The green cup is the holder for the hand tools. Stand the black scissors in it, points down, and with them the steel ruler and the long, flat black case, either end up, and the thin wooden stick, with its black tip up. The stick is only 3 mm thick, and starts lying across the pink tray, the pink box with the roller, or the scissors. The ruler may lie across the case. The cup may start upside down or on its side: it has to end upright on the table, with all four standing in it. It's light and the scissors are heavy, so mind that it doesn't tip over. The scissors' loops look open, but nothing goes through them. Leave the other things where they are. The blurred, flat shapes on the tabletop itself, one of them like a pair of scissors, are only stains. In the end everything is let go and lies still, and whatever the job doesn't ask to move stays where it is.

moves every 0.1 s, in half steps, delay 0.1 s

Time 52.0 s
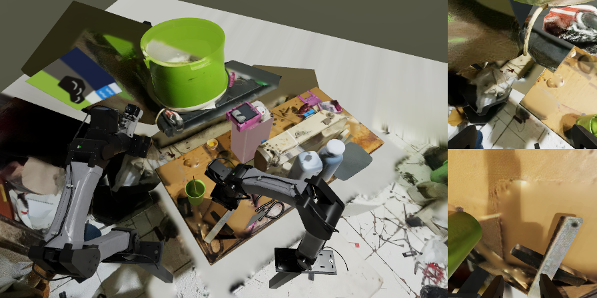C556 R498730343477597504586522454038 L430672377518572567594508467091

R538508458447522485506
R532500466461518486500
R526490471473512489500
R523486475481508489500
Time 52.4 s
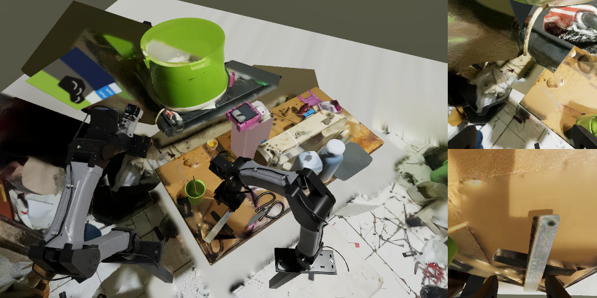C556 R501734341479597486581509442045 L430672377518572567594508467091

R521484477485504489500
R521486479485504489500
R523486479487504489500
R523486479487504489500
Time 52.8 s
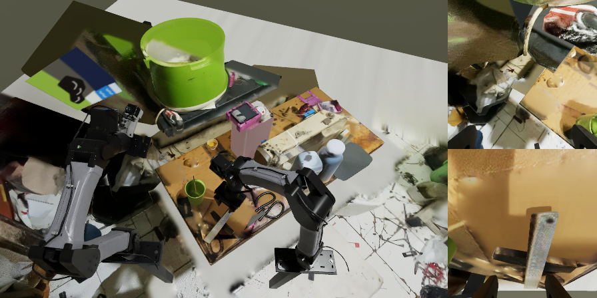C556 R501734341479596484580508441045 L430672377518572567594508467091

R523488479487504489500
R521492481489502489500
R521496483491502490500
R517500485494500492500
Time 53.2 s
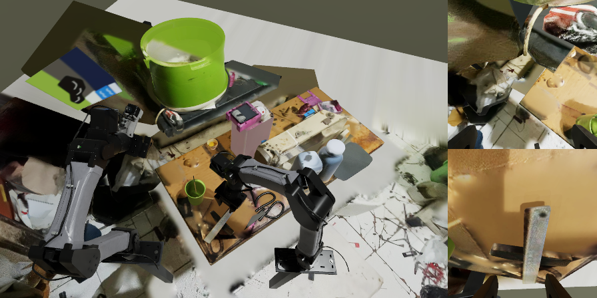C556 R502733340480596481580504440045 L430672377518572567594508467091

R511500489496500494500
R508500496
R502500498
hold
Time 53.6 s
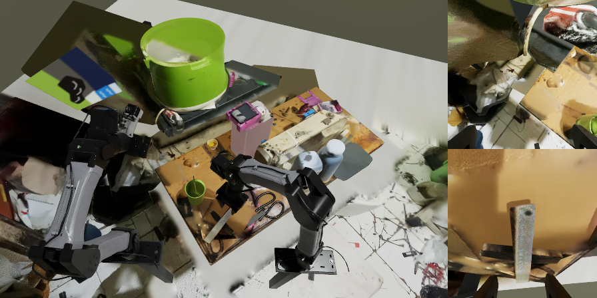C556 R504732338483596479579500439045 L430672377518572567594508467091

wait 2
R494510506502500502500
R490520509504500504500
R492542508504500506500
R493562510502500506500
R500570504
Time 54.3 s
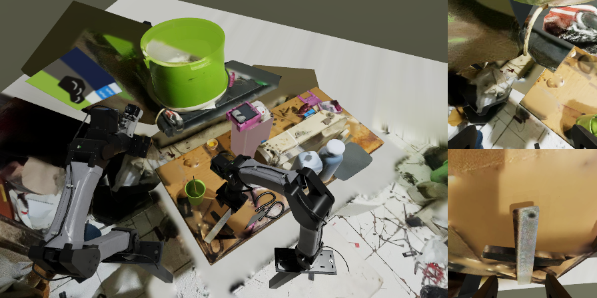C556 R504734339483596479579501439046 L430672377518572567594508467091

R500564502500500502500
R498544500
R496530500502498502500
R498522500
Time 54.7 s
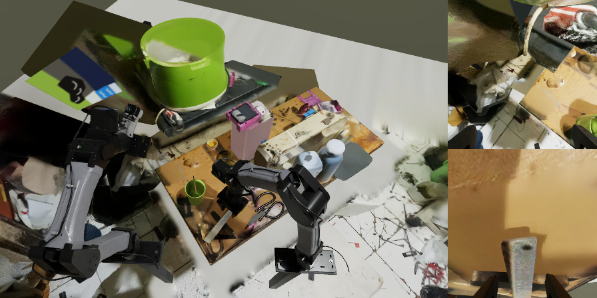C556 R505742338484596478579500438046 L430672377518572567594508467091

R498518500
R500516498
R500514498
R500514498
R500514498
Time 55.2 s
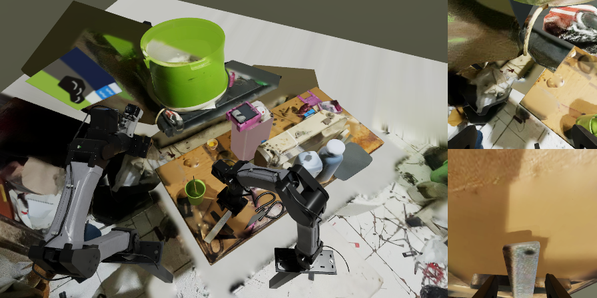C556 R504743339483596478579500438046 L430672377518572567594508467091

R500512498
R500510498
R500506498
R500502498
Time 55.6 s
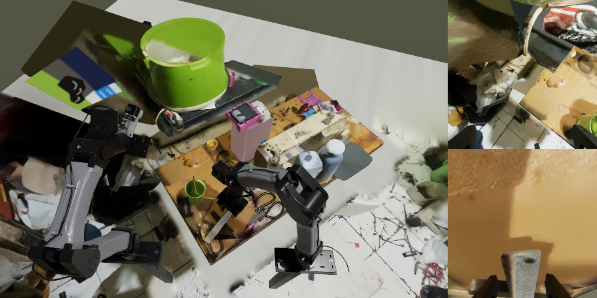C556 R504744339483596479579500438046 L430672377518572567594508467091

hold
hold
R500500500500498500495
R500500500500498500495
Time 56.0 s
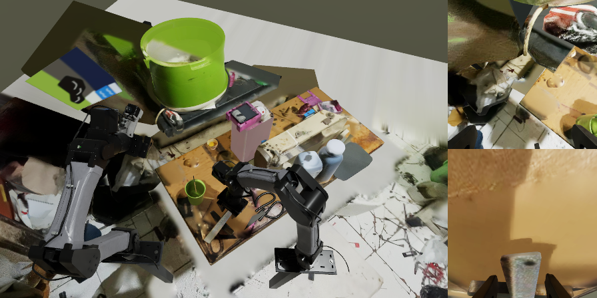C556 R504745339483596479579500438045 L430672377518572567594508467091

R500500500500498500491
R500500500500500500491
R500500500500500500491
R500500500500500500491
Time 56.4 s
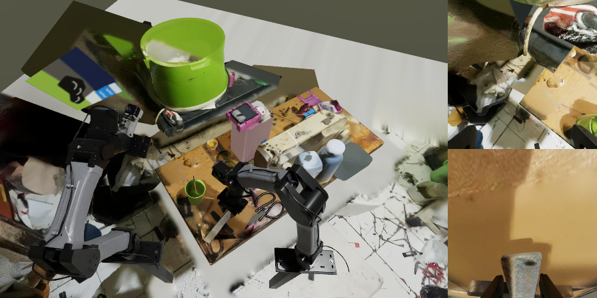C556 R504745339483596479579500439033 L430672377518572567594508467091

R500498500500500500491
R500500500500500500491
R500500500500500500491
R500500500500500500495
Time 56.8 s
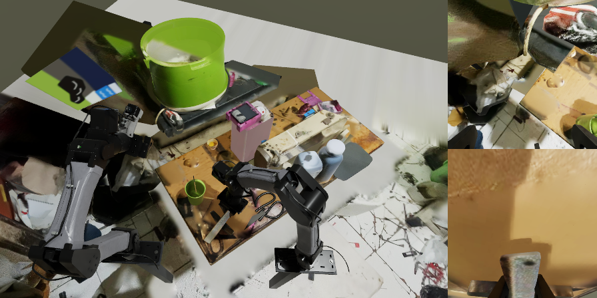C556 R504745339483596479579500439025 L430672377518572567594508467091

R500500500500500500495
R500500500500500500495
R500500500500500500506
hold
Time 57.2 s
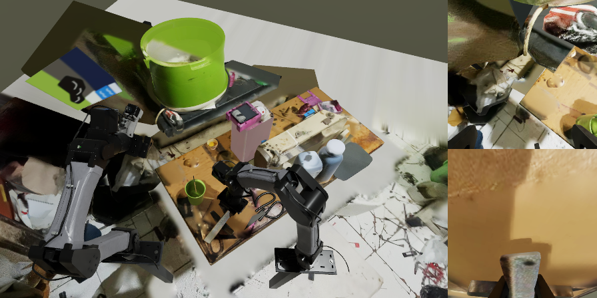C556 R504745339483596479579500439025 L430672377518572567594508467091

hold
R504490498498500498500
R508482494496500496500
R510462493498500494500
R514440495500500492500
R505408512512496491500
R497384526526492491500
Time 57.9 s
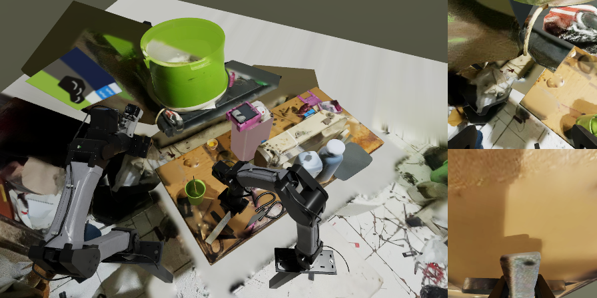C556 R506743338486596476579497439025 L430672377518572567594508467091

R486360543545486488500
R481348551559480483500
R477344559571476480500
R478344567579476476500
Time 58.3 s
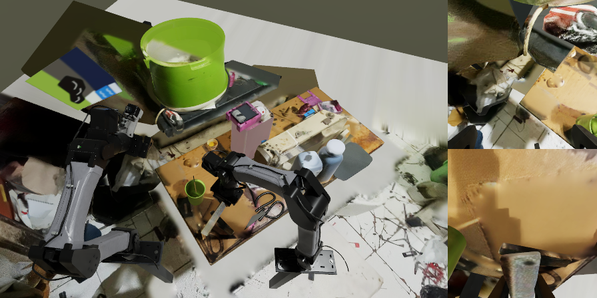C556 R499726344490599495584506446025 L430672377518572567594508467091

R478342571583474475500
R474340576585474473500
R472346580585474473500
R470356582586476469500
